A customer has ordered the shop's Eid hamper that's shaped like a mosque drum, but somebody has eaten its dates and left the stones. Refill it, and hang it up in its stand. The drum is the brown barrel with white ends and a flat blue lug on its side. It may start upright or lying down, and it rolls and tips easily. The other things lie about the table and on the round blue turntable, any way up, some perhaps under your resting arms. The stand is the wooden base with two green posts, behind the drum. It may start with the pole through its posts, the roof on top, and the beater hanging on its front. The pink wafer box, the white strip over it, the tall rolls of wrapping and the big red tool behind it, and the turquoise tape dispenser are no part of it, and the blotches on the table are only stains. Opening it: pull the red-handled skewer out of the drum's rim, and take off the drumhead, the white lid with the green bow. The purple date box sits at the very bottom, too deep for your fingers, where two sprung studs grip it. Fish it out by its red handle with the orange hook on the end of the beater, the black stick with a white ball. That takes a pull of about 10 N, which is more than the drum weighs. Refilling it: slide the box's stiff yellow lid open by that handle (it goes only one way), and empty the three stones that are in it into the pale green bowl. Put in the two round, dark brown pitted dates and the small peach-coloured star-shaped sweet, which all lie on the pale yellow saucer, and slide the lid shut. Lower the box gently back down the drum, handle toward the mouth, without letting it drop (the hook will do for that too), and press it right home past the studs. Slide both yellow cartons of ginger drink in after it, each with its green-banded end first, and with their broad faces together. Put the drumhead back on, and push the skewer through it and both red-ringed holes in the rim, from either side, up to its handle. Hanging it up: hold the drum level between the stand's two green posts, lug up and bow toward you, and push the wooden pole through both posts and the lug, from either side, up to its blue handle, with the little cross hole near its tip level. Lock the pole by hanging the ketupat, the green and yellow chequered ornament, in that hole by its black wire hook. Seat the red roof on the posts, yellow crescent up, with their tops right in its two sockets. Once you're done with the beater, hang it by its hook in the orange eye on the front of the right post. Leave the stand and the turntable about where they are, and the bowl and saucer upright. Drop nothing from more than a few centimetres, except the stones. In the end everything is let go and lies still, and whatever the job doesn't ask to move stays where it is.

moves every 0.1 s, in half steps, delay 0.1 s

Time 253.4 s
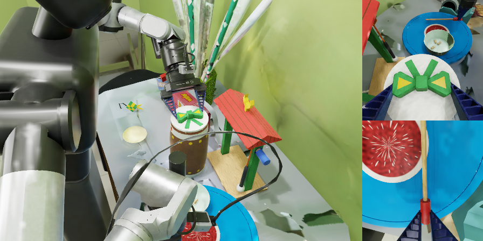C541 R497686329506600501525500403014e462608277 L512649424525559423405500469084e440599511

L500508500
L500508500
L500508500
L500508500
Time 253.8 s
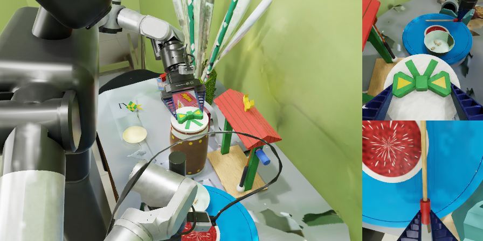C541 R497686329506600501525500403014e462608277 L512650424525558422405499469084e439600511

L500508500
L500510500
L500510500
L500510500
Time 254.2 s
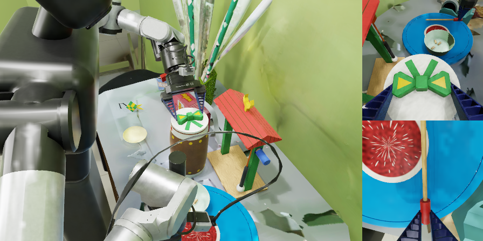C541 R497686329506600501525500403014e462608277 L512652424525558422405499469084e439601510

L500508500
L500506500
L500506500
L500506500
L500506500
L500506500
L500506500
L500506500
L500506500
R485480530515500504490 L500506500
R470460558531500509490 L500506500
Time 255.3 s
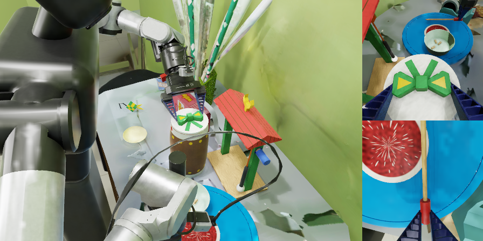C541 R497686329506600501525500403014e462608277 L512652424525558422405499469084e439601510

R469450566537498508490 L500506500
R469452566537498508490 L500506500
R469452566537500508490 L500506500
R467450566537500508490 L500506500
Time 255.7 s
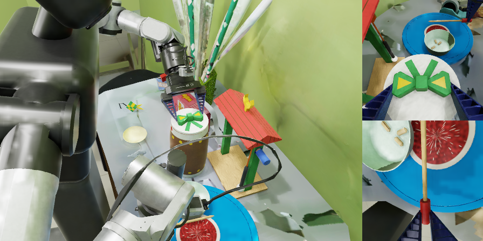C541 R489676345497595530525530408014e457604274 L512652424525558422405499469084e439601510

R482472538521500505490 L500506500
R499494508 L500506500
R502500500 L500506500
L500506500
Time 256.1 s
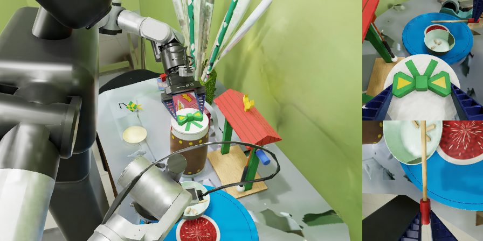C541 R486671351494591542523542412014e453605273 L512652424525558422405499469084e439601510

L500506500
L500506500
L500506500
L500506500
R484504526510498504490e493514505 L500506500
R445510592534496514490e477548519 L500506500
R399504666563494522490e453584539 L500506500
R377478711581496527490e436600559 L500506500
